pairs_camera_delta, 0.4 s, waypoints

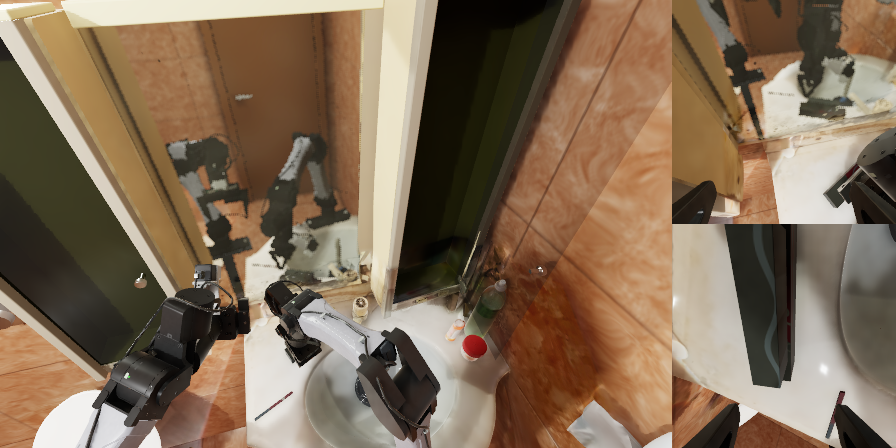R -103 327 810, -14 63 77, 61 66 -43, 66. L -240 168 652, -3 -21 98, 100 -2 2, 92. Camera 895, -1 -71 -71

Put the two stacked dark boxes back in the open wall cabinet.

R: position x=+13 y=-24 z=+19 rotation rx=+5.3 ry=+4.5 rz=-5.1 grip=+1 | L: position x=+0 y=+0 z=+0 rotation rx=+0.1 ry=+0.0 rz=+0.0
